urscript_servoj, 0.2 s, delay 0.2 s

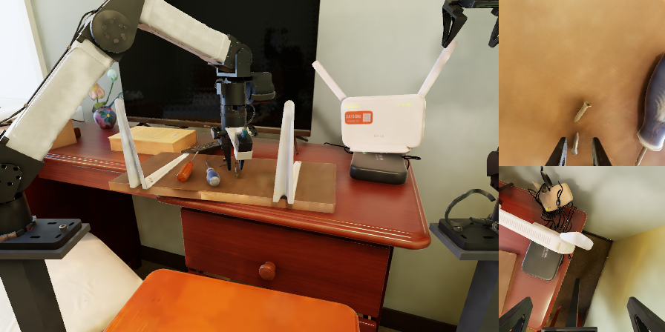R joints -12 78 97 -84 -5 -11, 278 -447 310, 45 0 -89, -1 -100 0, 95. L joints -52 132 109 -68 1 113, 269 54 39, -4 0 -100, -26 97 1, 25. Camera -408 1 289, 94 2 -35, 2 -100 -1
servoj([-0.2174, 1.3546, 1.6989, -1.4578, -0.0934, -0.1923]) # right
rq_move(0) # right
servoj([-0.8996, 2.3048, 1.8954, -1.1858, 0.0257, 1.9725]) # left
rq_move(187) # left

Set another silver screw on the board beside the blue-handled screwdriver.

servoj([-0.9043, 2.3093, 1.8875, -1.1539, -0.0071, 1.9609]) # left
rq_move(190) # left
